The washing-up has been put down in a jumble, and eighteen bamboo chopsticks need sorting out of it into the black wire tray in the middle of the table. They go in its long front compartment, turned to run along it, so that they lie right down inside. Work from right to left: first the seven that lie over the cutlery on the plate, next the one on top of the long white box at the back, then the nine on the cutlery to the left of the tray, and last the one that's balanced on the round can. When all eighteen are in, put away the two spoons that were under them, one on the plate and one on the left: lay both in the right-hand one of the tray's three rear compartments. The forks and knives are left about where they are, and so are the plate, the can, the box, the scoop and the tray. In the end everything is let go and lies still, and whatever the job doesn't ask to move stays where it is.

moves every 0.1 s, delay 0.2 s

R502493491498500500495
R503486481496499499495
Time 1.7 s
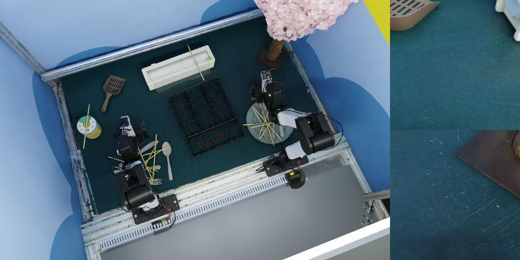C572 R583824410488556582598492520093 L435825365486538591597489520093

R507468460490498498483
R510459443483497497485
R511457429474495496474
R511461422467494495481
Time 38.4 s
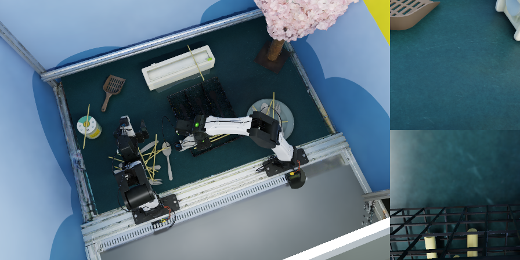C572 R511835340502600499461502592004 L435825365486538591597489520093

hold
hold
hold
R500499500499501500514
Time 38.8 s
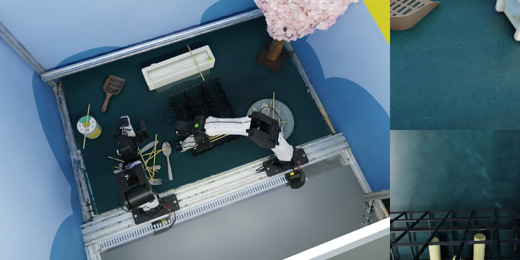C572 R512835340502600499460502592004 L435825365486538591597489520093

R500499499499501500512
R500499499499501500509
hold
hold
hold
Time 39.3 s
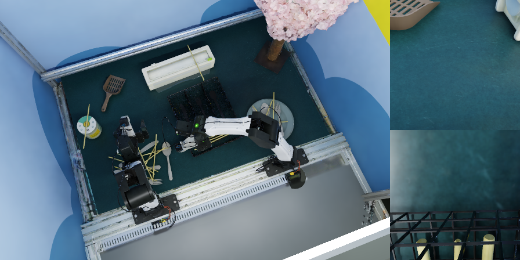C572 R512835340502600499460502592015 L435825365486538591597489520093

R500490501
R500481501
R502458502500510500500
R505438502499520501500
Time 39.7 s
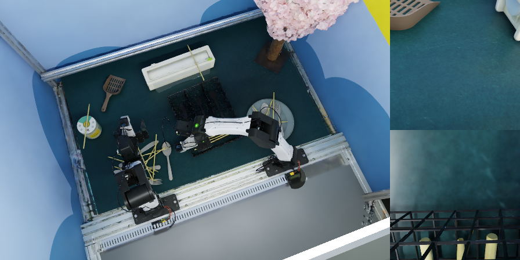C572 R512835340503600498460503592015 L435825365486538591597489520093

R522433506499536501500
R540435509498548501500
R557452512497558500500
R565472515496564499500
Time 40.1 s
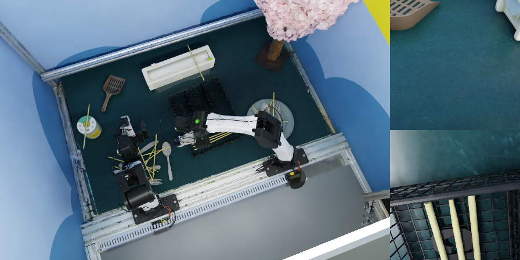C572 R512821340501600497478503598015 L435825365486538591597489520093

R566488513495566497500
R559493513495566498500
R554492513496567499500
R553490514496567500500
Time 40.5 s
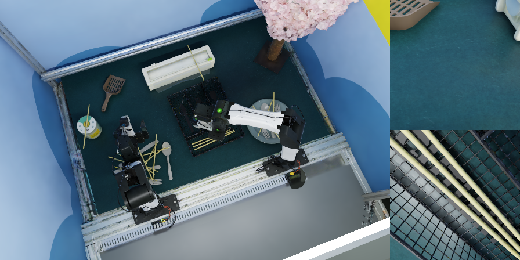C572 R531812345500600493538506592015 L435825365486538591597489520093

R553490514497567499500
R555491513497566498500
R559492513496565497500
R563493513495565496500
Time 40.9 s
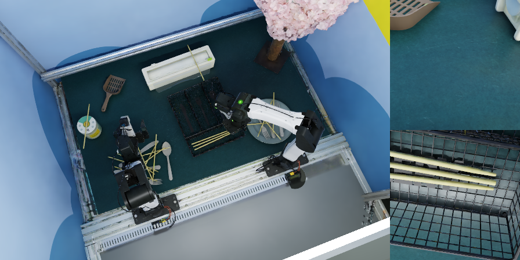C572 R548811352496599489587509549015 L435825365486538591597489520093

R565501512495560495500
R565509509495555495500
R551526503497536496500
R535538500499519497500
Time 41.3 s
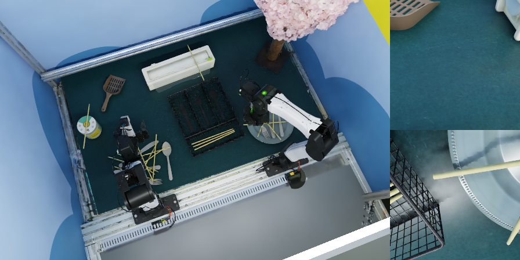C572 R568810359492599488599506484015 L435825365486538591597489520093

R515539499502506499500
R503534504504502501500
R498519509506501502500
R498510510506501502500
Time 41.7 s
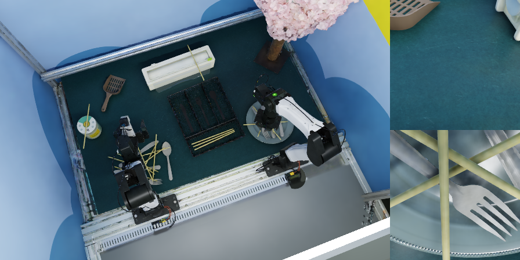C572 R580820356494598483592499462015 L435825365486538591597489520093

R500504508505501501500
R502503505503501500500
R503502503
R503502502
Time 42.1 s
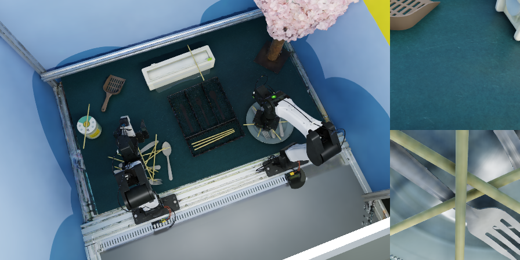C572 R579825358491599487592503462015 L435825365486538591597489520093

R503501501
R503500501
R502499501
R502499501
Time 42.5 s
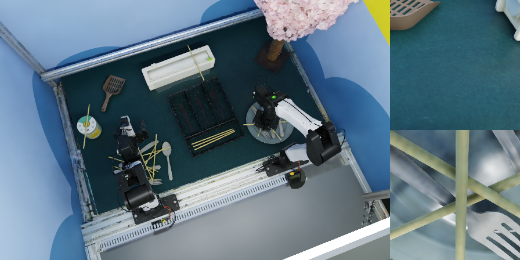C572 R579825358491599487592503461015 L435825365486538591597489520093

hold
hold
hold
hold
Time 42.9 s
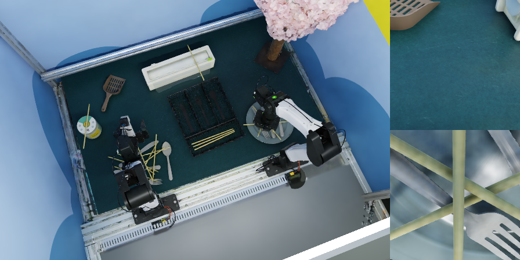C572 R579825358491599488592504461015 L435825365486538591597489520093

hold
hold
R500505499501500499500
R500509499502501499500
R499512499
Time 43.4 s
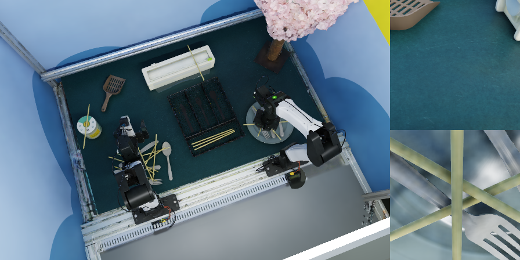C572 R579825359491599488592503461015 L435825365486538591597489520093

R497512500
R496510502
R495509501
R496506501
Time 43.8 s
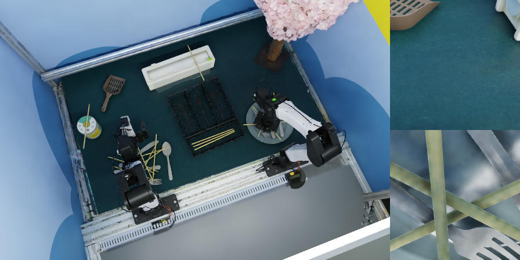C572 R580828358492599489591502459015 L435825365486538591597489520093

R496504501
R497502501500499500485
R497502500500499500485
R497502499
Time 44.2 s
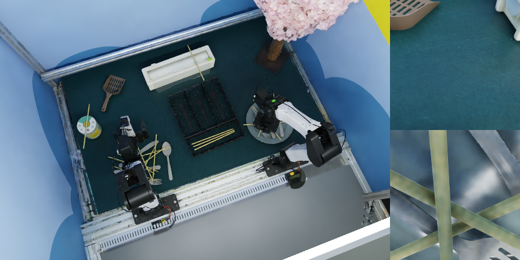C572 R580830358492599490591504459010 L435825365486538591597489520093

R498502499
R498502499
R499491499
R500479499
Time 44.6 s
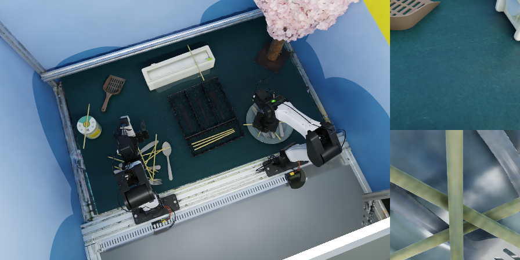C572 R579830358491599491591504460004 L435825365486538591597489520093

R499453499
R499431501
R500432498
R505446491497500499497
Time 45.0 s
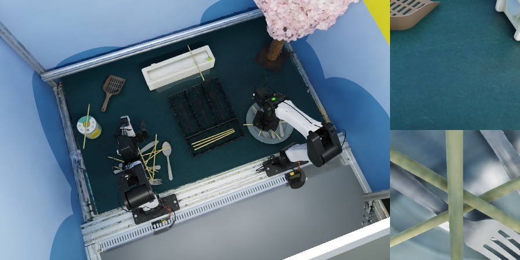C572 R579826358493599490592503460004 L435825365486538591597489520093

R508472485494500497497
R507486487495500497497
R505492491496500498497
R502493495
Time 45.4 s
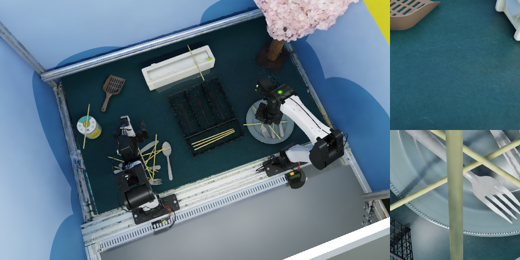C572 R578808360491599492592505460004 L435825365486538591597489520093

R500493498
R499493500
R499495500
R499497500
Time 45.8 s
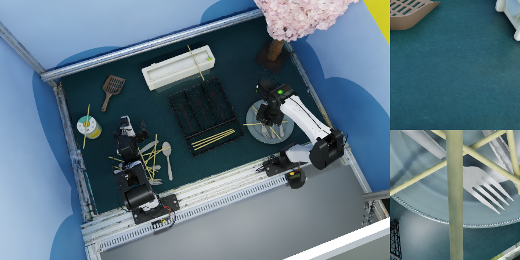C572 R579808358493599490592503460004 L435825365486538591597489520093

hold
hold
hold
hold
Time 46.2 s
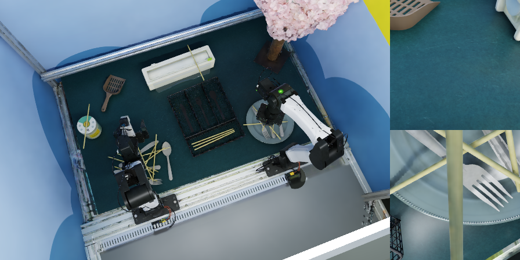C572 R579807358493599490592503460004 L435825365486538591597489520093

hold
R490502499501487502497
R481503497503474502497
R473504497504457504497
R469504500506446505497
R469504503507439506497
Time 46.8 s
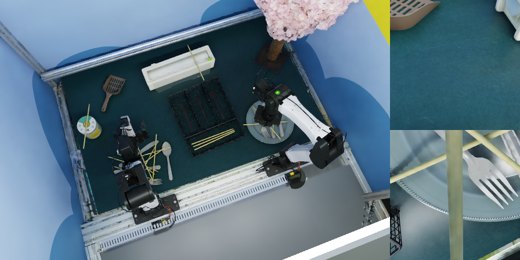C572 R576807356494599488597503474004 L435825365486538591597489520093

R469504504508435506497
R471504505508433505497
R471504506508432505497
R471504506508431505497
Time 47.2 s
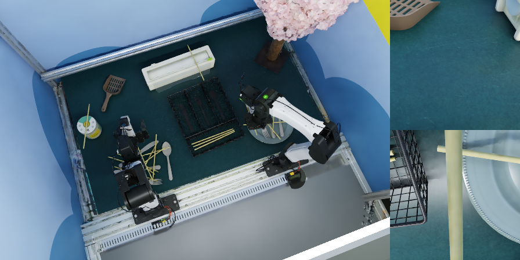C572 R566809353496599488594508532004 L435825365486538591597489520093

R471504505508430504497
R471504504507430504497
R469504504507430504497
R468508504506430503497
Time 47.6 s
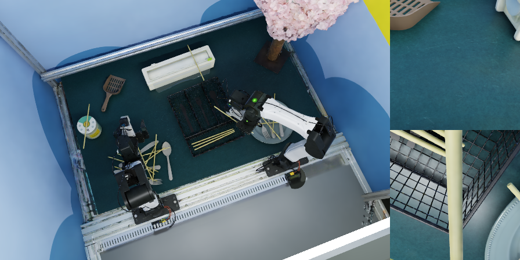C572 R557810351500600491553508584004 L435825365486538591597489520093

R466511503506429503497
R467526502505443502497
R469538502504458502497
R479550503503475502497
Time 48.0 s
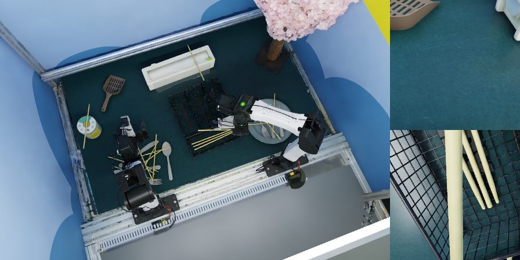C572 R549813349503600495489505599004 L435825365486538591597489520093

R491558502502486502497
R497549503502492503497
R494537504503495504497
R491520506503497505497
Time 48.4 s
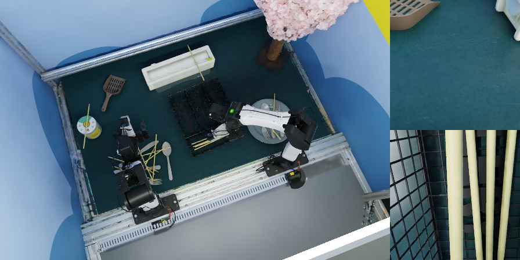C572 R545825348505600496465505593004 L435825365486538591597489520093

R493512505502498504497
R498508502501498502497
R501507500
R504507499
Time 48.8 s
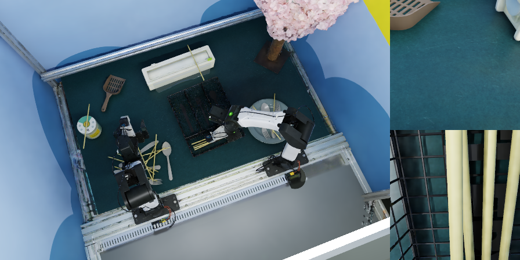C572 R543833349502600499462502593004 L435825365486538591597489520093

R504507499
R504506499
R502503500
hold
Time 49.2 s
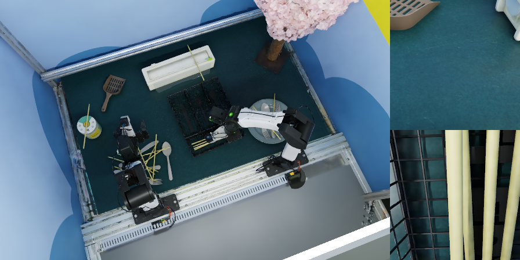C572 R544834349501600499461502592004 L435825365486538591597489520093

hold
hold
R501500500500500500514
R501500500500500500512
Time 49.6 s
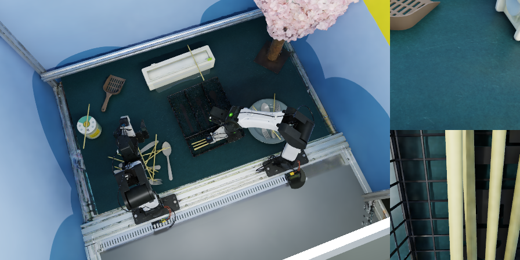C572 R544834349501600499460502592004 L435825365486538591597489520093

R501500500500500500509
hold
hold
hold
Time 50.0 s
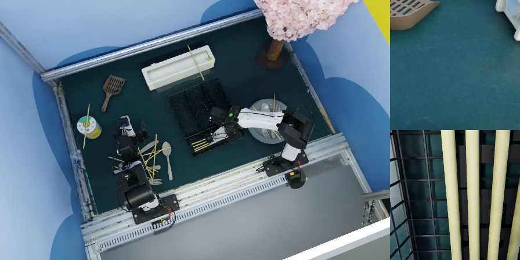C572 R544835349502600499460502592015 L435825365486538591597489520093

R500491500
R500482500
R502460501500508500500
R502438504500517500500
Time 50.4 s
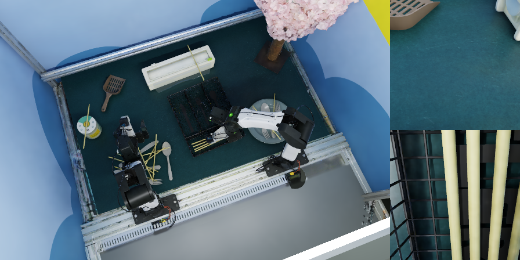C572 R544835349502600498460503592015 L435825365486538591597489520093

R514433511500531501500
R532441516498543499500
R554466519495554495500
R560481519494559494500
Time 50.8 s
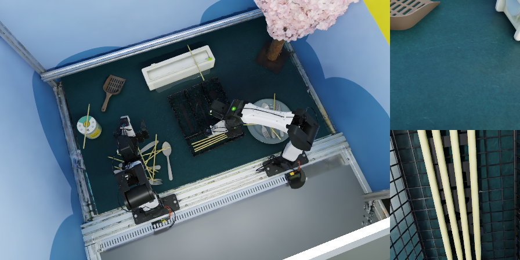C572 R544820352499600499475500597015 L435825365486538591597489520093

R559491520495561495500
R559496520496562495500
R559501521497559496500
R559504523498557496500
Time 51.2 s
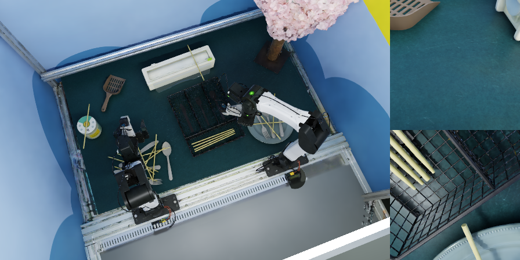C572 R561814362503600495534503594015 L435825365486538591597489520093

R547517517499540497500
R534528512500525498500
R517532506502511500500
R506530507503505501500
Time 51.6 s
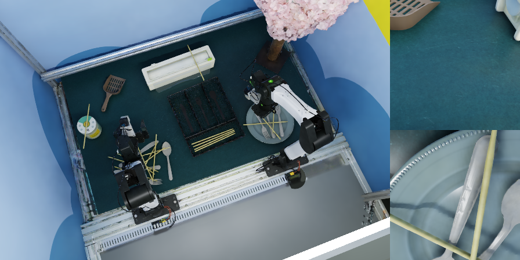C572 R579818370504599489578504563015 L435825365486538591597489520093

R499518509504503501500
R497508509504502501500
R498502508504502501500
R499500505
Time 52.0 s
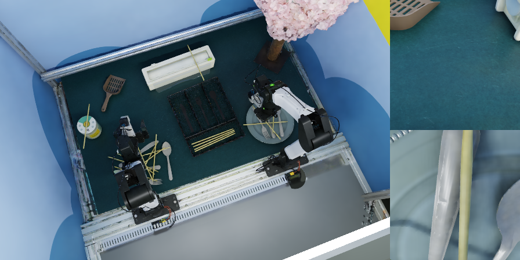C572 R582827370504599489581504559015 L435825365486538591597489520093

R500500503
R500499502
hold
hold
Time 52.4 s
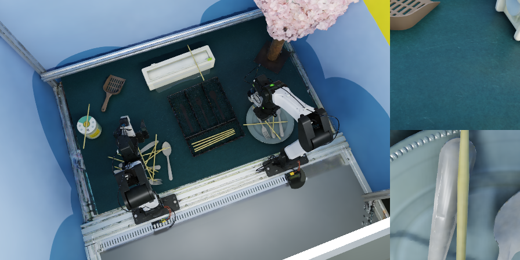C572 R582827371503600491581503559015 L435825365486538591597489520093

hold
R501504500
R501508500501501501500
R501511500
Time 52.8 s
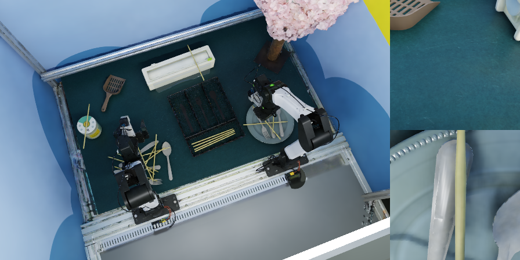C572 R582828371503600491582503558015 L435825365486538591597489520093

R501512501
R499510502
R499509502
R499507502
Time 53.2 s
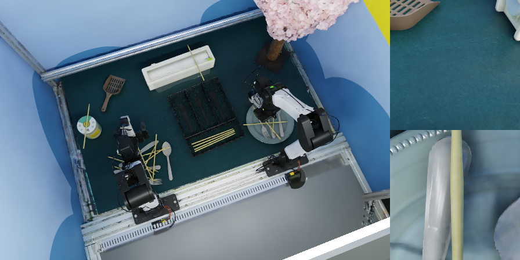C572 R583831371503600492582503557015 L435825365486538591597489520093

R499505501
R499504500500500501484
R500503499499500500484
R500503499
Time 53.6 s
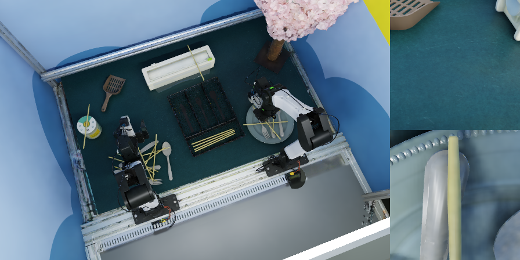C572 R582832371502600493582502557010 L435825365486538591597489520093

R500502499
R500502499
R500491498
R500480498
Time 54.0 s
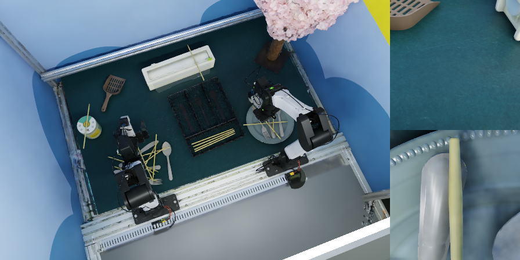C572 R582832372502600493582502557004 L435825365486538591597489520093

R500454498
R499431501
R499430500
R502442493
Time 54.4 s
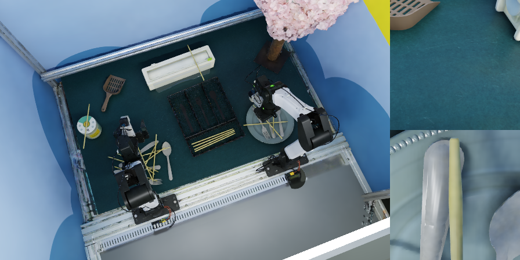C572 R582826372503600492582502557004 L435825365486538591597489520093

R505469486496500499497
R505484486496500499497
R503490491
R501491496
